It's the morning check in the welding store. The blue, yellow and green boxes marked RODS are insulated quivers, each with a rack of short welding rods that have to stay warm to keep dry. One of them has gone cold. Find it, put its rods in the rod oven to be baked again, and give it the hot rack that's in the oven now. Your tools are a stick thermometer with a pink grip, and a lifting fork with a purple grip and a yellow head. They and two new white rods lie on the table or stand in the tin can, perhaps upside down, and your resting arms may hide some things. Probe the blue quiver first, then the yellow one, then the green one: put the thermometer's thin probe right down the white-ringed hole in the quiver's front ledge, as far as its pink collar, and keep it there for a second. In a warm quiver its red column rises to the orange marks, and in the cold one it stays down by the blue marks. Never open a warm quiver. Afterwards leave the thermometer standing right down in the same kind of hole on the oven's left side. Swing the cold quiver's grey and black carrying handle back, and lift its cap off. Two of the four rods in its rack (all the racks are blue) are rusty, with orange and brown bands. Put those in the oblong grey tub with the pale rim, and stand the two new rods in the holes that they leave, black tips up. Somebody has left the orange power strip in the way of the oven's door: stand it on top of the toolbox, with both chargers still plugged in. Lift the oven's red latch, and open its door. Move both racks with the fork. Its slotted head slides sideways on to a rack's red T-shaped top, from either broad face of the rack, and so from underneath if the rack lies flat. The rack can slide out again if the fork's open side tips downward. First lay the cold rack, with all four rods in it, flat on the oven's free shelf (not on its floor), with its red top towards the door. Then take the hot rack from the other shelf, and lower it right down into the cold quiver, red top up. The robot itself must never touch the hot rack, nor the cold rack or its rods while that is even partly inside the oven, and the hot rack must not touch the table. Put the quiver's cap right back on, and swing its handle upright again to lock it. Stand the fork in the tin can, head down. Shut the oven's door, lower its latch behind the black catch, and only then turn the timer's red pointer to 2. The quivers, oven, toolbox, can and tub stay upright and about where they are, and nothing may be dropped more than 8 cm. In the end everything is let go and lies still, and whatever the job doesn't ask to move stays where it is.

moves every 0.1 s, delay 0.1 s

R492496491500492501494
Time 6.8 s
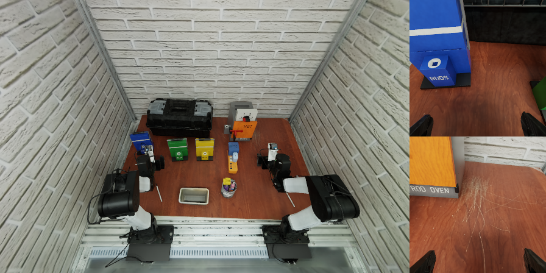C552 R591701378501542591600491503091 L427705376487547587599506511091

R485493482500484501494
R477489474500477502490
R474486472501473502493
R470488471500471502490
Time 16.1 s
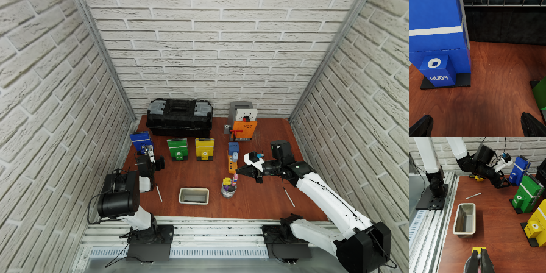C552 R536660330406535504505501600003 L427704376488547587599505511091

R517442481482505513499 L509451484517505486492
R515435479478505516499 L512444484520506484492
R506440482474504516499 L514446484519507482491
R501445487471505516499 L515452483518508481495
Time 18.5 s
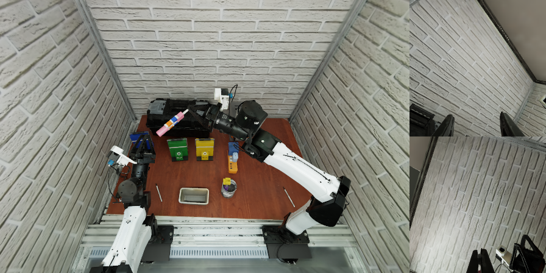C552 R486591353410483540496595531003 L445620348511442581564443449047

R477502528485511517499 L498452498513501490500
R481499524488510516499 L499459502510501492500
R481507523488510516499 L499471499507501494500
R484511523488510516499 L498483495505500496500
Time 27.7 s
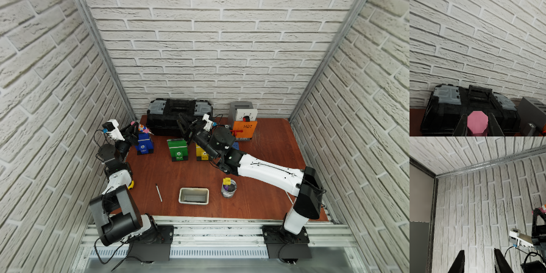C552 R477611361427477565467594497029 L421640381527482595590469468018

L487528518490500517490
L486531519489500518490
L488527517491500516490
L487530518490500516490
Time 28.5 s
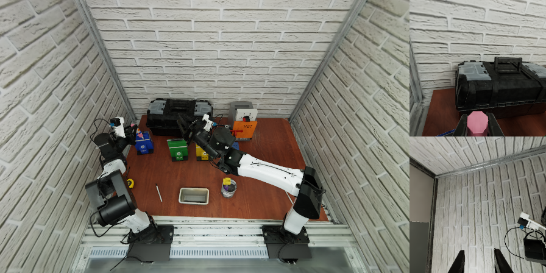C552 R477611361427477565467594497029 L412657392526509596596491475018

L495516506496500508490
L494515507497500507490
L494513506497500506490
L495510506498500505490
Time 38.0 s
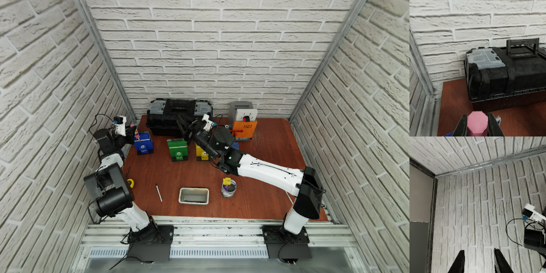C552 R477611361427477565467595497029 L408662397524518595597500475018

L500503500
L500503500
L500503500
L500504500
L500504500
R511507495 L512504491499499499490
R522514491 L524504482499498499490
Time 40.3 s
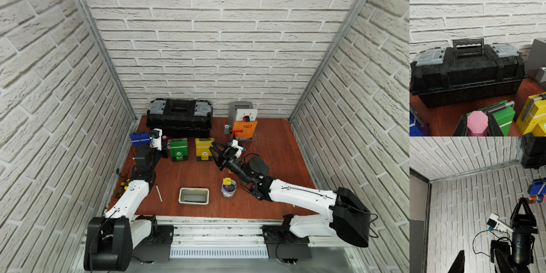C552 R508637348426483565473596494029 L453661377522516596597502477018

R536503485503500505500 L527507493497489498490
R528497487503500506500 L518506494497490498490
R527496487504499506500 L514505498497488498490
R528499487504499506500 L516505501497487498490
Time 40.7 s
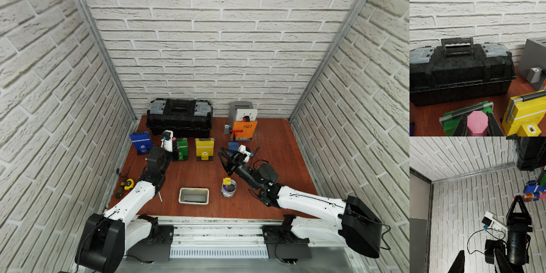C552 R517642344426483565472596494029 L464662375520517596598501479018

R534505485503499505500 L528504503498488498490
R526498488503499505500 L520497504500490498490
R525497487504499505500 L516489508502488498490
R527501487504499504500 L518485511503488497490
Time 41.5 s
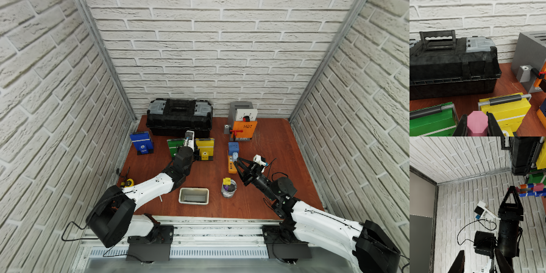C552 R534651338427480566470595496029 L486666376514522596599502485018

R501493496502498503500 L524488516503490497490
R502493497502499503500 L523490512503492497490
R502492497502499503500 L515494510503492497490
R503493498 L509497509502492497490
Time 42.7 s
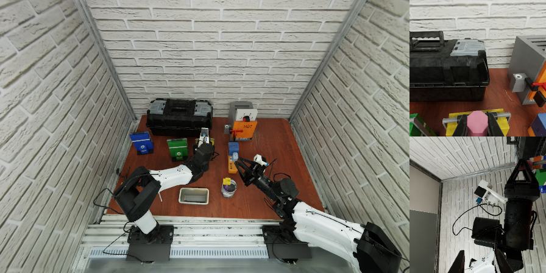C552 R535649337427477564467594497029 L502668383506521598600502493018

L500495503502496498490
L498494502502496498490
L498494502501496498490
L498495502501496498490
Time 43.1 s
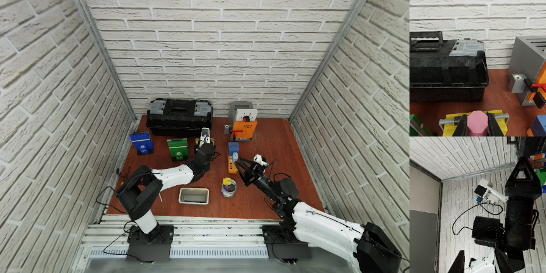C552 R535649337427476564467594497029 L502668383506520598600501494018

L498495502501496498490
L498497501500497499490
hold
hold
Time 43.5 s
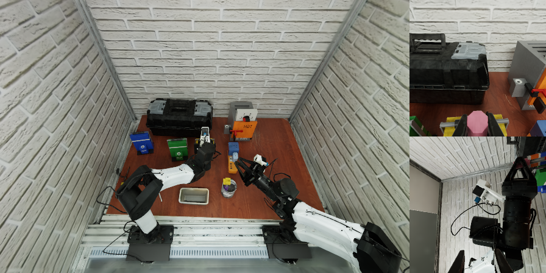C552 R535649337427476564467594497029 L502666384504519598600499496018

L500503500
L500503500
L501503500
L500502500
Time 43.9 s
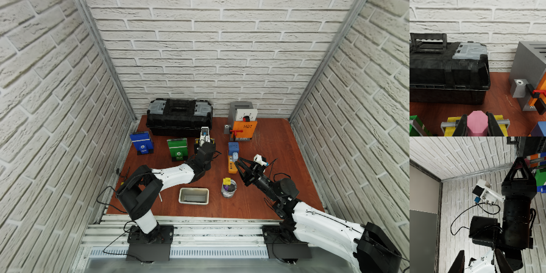C552 R535649337427476564467594497029 L502666384503519598600499497018

hold
hold
hold
hold
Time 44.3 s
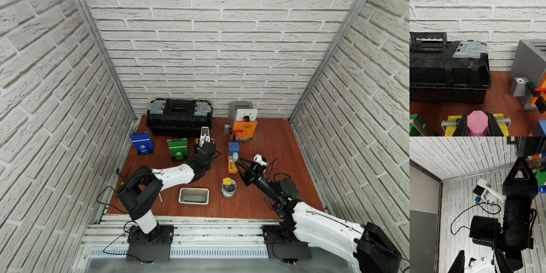C552 R535649337427476564467594497029 L502667384503520598600500497018

L501503500
L501507500
L501510499
L501511499
L500508498
L499506497
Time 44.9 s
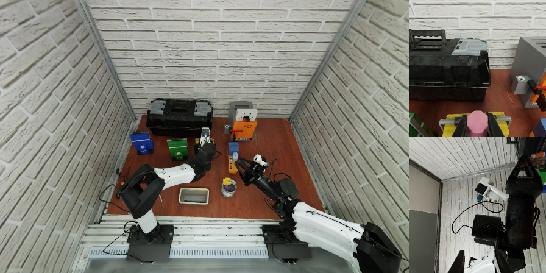C552 R535649337427476564467594497029 L502669385502520598600500497018

L499505497
L499506497
L499506497
L498506497
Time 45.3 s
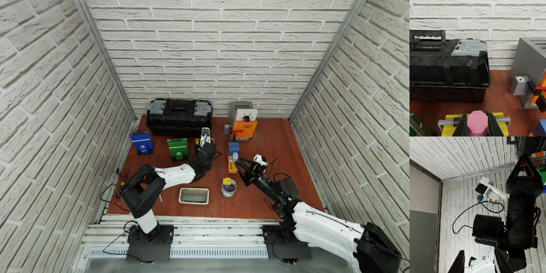C552 R535649337427476564467594497029 L502669384503520598600500497018

L499505497
L499503499
L500507500
L500514500
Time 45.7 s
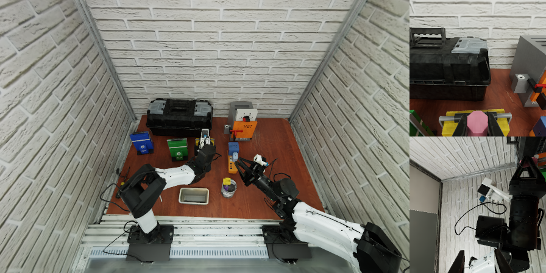C552 R535649337427476564467594497029 L502670384503520598600500497018

L500522500
L500524500
L500514500
L501510501
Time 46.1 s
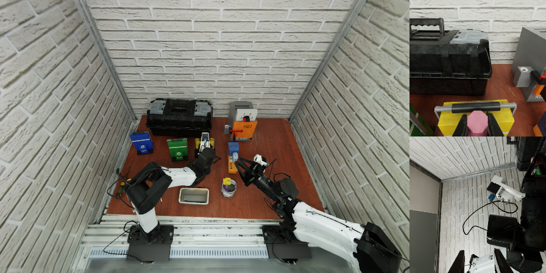C552 R535649337427476564467594497029 L502677384503521598600501497018

L501508501
L501511501
L500512500
L500510500
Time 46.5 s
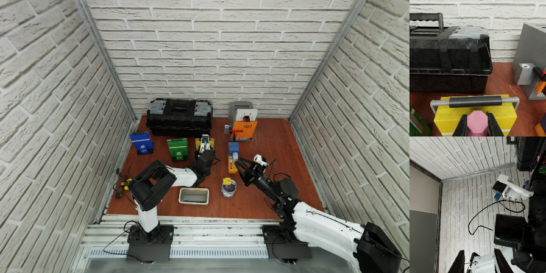C552 R535649337427477564467594497029 L502681384502520598600500497018

L500505500
L500505500
L501506500
L501508500
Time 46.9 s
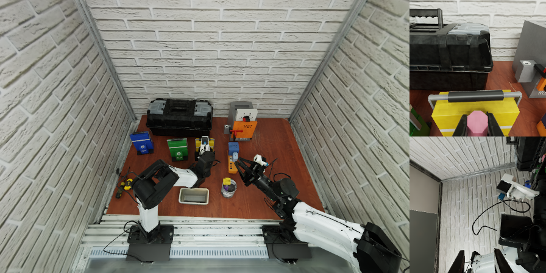C552 R535649337427477564467594497029 L502683384503519598600500497018

L500507500
L501505500
L501505500
L501505500
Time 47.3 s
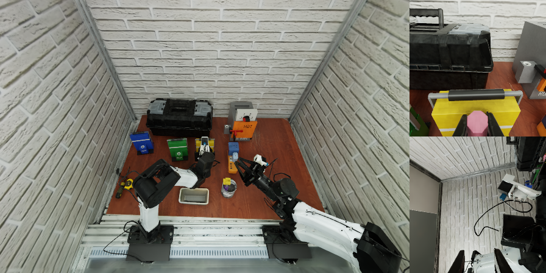C552 R535649337427477564467594497029 L502684384502518598600499498018

L501505500
L501505500
L501505500
L501505500
L500505500
L500505500
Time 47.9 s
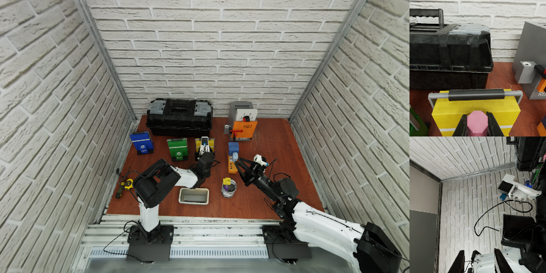C552 R535649337427477564467594497029 L502684384502518598600499498018

L500505500
L500505500
L500505500
L500505500
L500505500
L500505499
L500504499
L500504500
L500504500
L500504500
L500504499
L500504499
L500504500
L501498502498500501509
L502493504
L502474503
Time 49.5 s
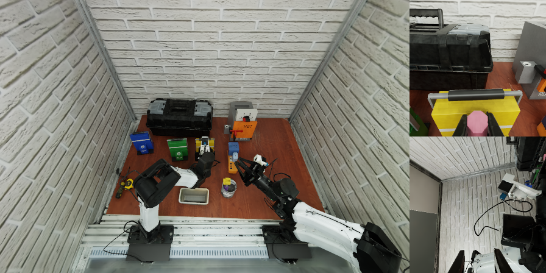C552 R535649337427477564467594497029 L502684384502519598600499498018

L501455502
L500437500
L498420500504500496500
L497424501508499493500
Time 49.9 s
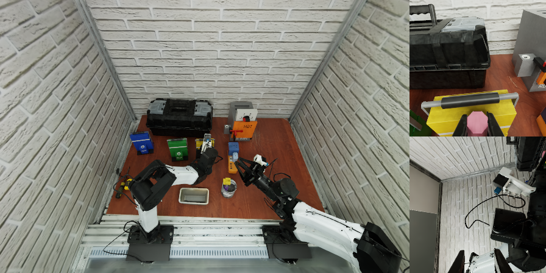C552 R535649337427477564467594497029 L504681385503527596600506495018

L496438501509498492500
L495457500509498493500
L496463501509498493500
L496460501510497492500
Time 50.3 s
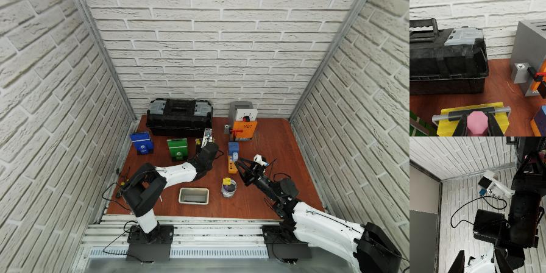C552 R535649337427477564467594497029 L504673384504528596600506494018

L497460501510497492500
L497461502510497492500
L496464502509497492500
L498473503508498494500
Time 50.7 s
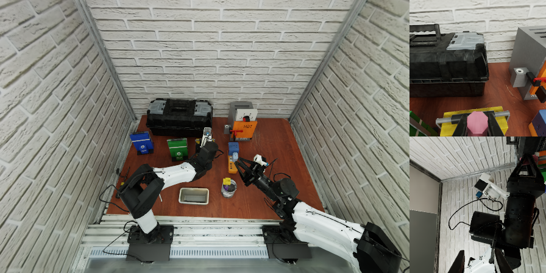C552 R535649337427477564467594497029 L504669384504525597600504495018

L499484502505499496500
L500495501
hold
hold
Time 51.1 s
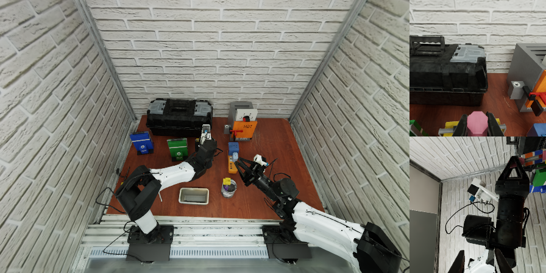C552 R535649337427477564467594497029 L503663385504520598600499497018

L500502500
L500503500
L500503500
L500503500
L500503500
L500503500
L500503500
L500503500
L487503493499499501490
L474503486
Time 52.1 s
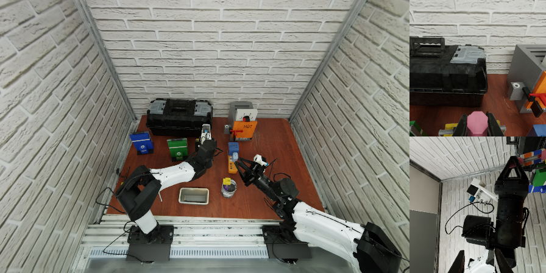C552 R535649337427477564467594497029 L503663385504519598600499497018

L462503479
L471500484
L471500490499500500490
L469504495
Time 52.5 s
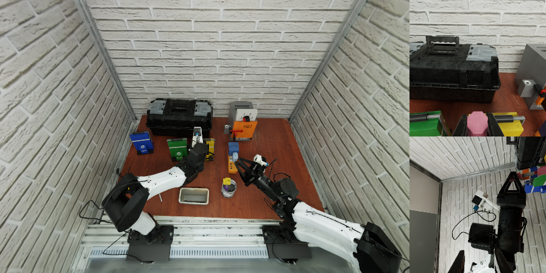C552 R535649337427477564467594497029 L493662380501519598600499499018

L460509494497500502490
L457507498497500503490
L463506501497501503490
L469508503496502503490
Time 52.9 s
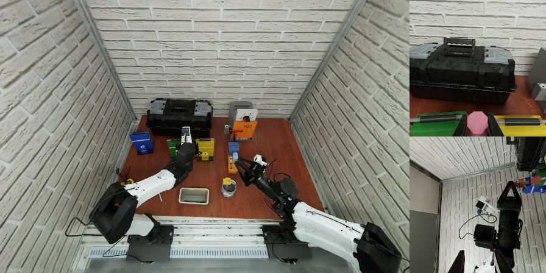C552 R535649337427477564467594497029 L479660380498518598600498503018

L477511502495503503490
L484516502495503503490
L488518501495503502490
L491520501496503502490
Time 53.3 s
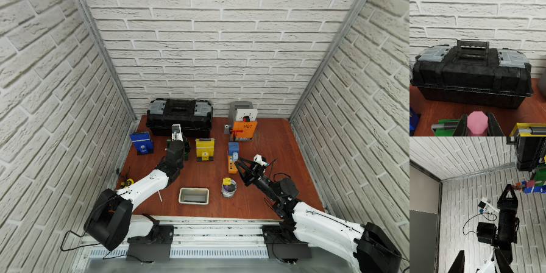C552 R535649337427477564467594497029 L469661382496519598600499505018

L492517500497503502490
L494514500498503501490
L495510501
L496508501
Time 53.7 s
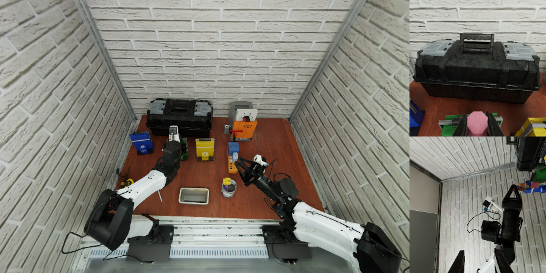C552 R535649337427477564467594497029 L466664383496522598600501504018

L496508501500501500490
L496509501
L498509501
L500509500
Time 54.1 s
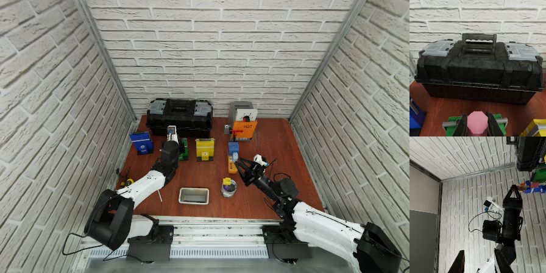C552 R535649337427477564467594497029 L464664383496521598600500504018

L501509500
L502510499
L502510499
L501510499
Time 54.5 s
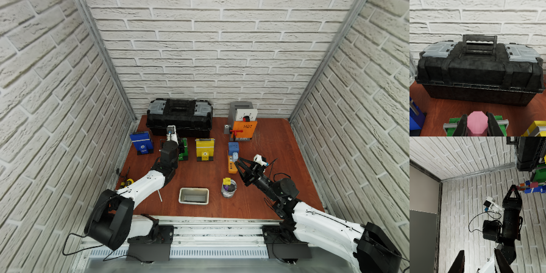C552 R535649337427477564467594497029 L464664383496520598600500504018

L501509500
L501506501
L501503501
hold
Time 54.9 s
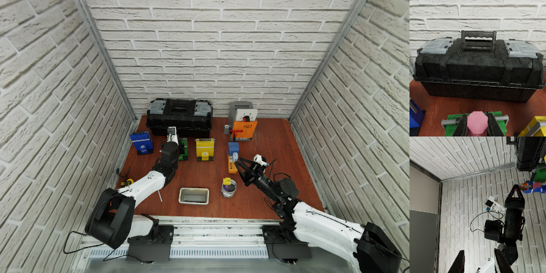C552 R535649337427477564467594497029 L464666383497522598600501503018

hold
hold
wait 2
L499504500
L499507500
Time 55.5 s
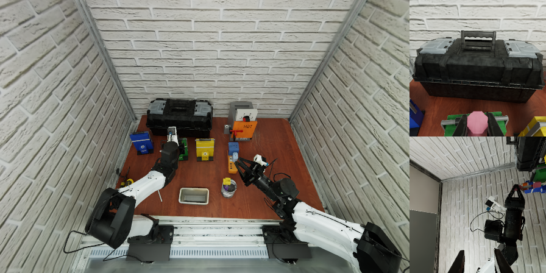C552 R535649337427477564467594497029 L464666383497521598600500503018

L499510500
L500511500
L500505500
L500501501
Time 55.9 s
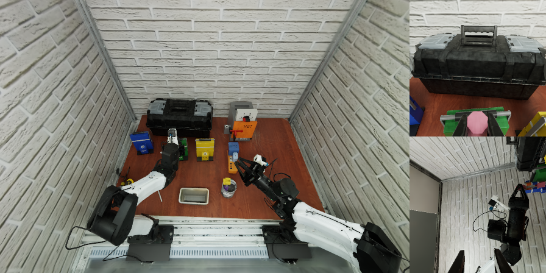C552 R535649337427477564467594497029 L464670383497523597600501503018

L500497501
L500497501
hold
hold
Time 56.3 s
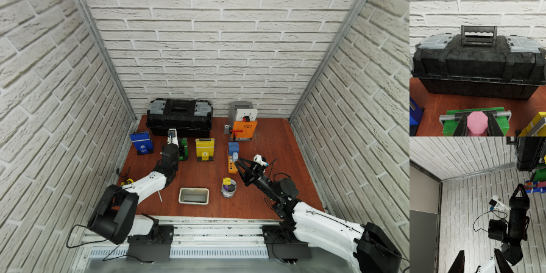C552 R535649337427477564467594497029 L464670383497522598600501503018

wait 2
L500506500
L500513500
L500521500
L500524500
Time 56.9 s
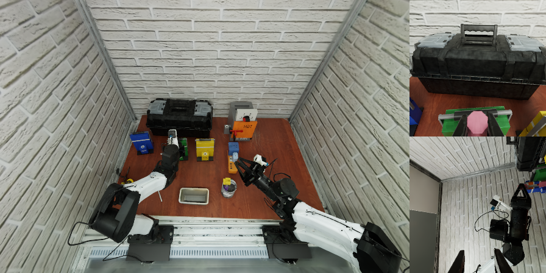C552 R535649337427477564467594497029 L464673383497522597600501503018

L501513500
L501508501
L501507500
L501510500
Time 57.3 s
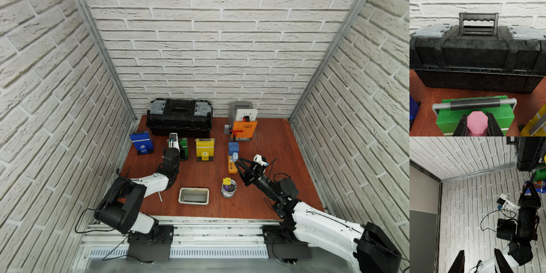C552 R535649337427477564467594497029 L464679383497523597600501503018

L501511500
L501507500
L501504500
L501504500
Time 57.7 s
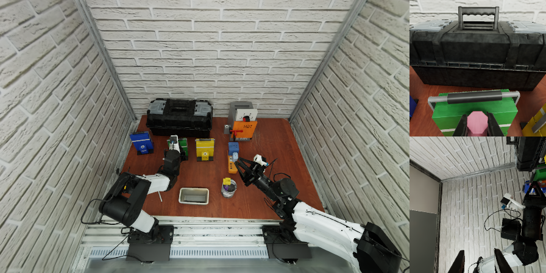C552 R535649337427477564467594497029 L464682383497523597600501503018

L501505500
L501508499
L501506499
L500504499
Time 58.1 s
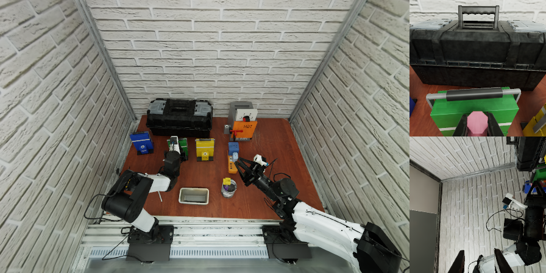C552 R535649337427477564467594497029 L464684383497521598600500503018

L501504500
L501504500
L501504499
L500504499
L500504499
L501504499
L501504499
L501504499
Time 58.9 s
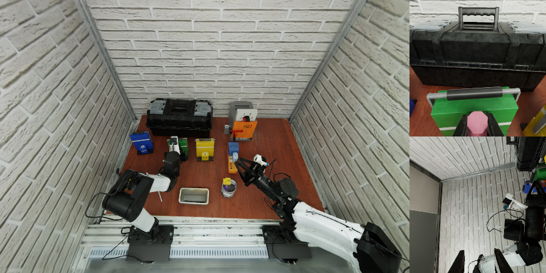C552 R535649337427477564467594497029 L464684383497520598600500503018

L500504499
L500504499
L499504500
L499504500
L499504499
L500504499
L500504499
L500504499
L500503499
L500503499
L499503499
L500503499
L499503499
L500498502498501501509
L500492504
L502473504
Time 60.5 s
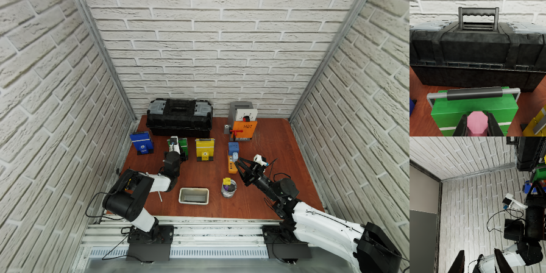C552 R535649337427477564467594497029 L464684383497520598600500503018

L501455504
L500437503
L500423504505500499500
L500439504505500498500
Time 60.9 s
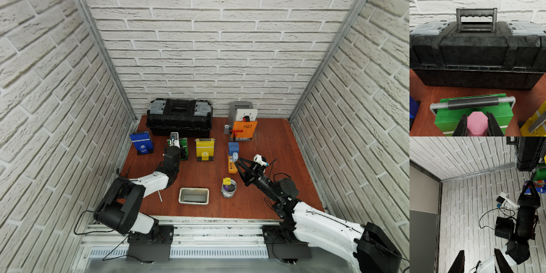C552 R535649337427477564467594497029 L464676384498526596600503502018

L499459503505500498500
L498476501504500499500
L499477502505500498500
L499471503508500497500
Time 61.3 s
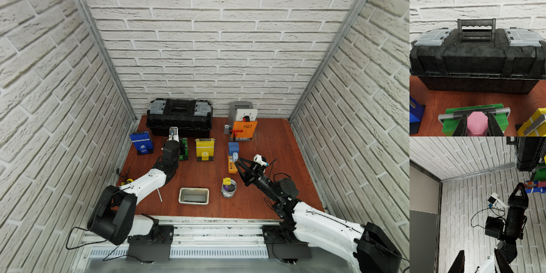C552 R535649337427477564467594497029 L464671384497529596600504502018

L500468504510500496500
L500467505510500496500
L501470504510500497500
L501476504508500497500
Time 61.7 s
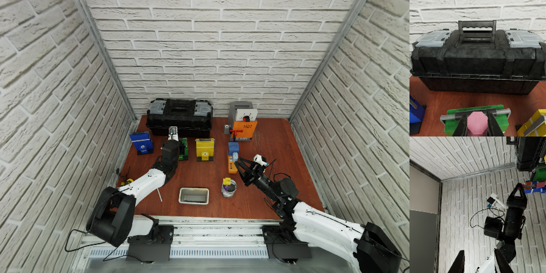C552 R535649337427477564467594497029 L464668384498527596600503502018

L501487502505500498500
L500496501
hold
hold
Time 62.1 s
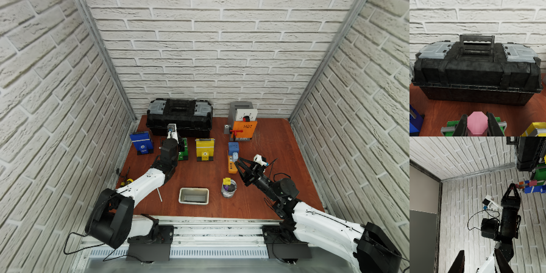C552 R535649337427477564467594497029 L464663385498521598600500502018

hold
L500503500
L500503500
L500502500
L500503500
L500502500
L500502500
L500502500
R501502502502501495500 L505488498499502501490
R502503503505502491500 L509474496499505501490
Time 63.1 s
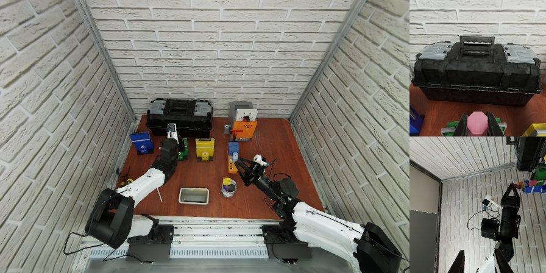C552 R535649337427477564468595497029 L464663385498521598600500502018

R503504504508502487500 L513461495499507501490
R502504504509502485500 L522458497499511501490
R501503504510501484500 L529467501497514502490
R500501503510501485500 L536480504494517504490
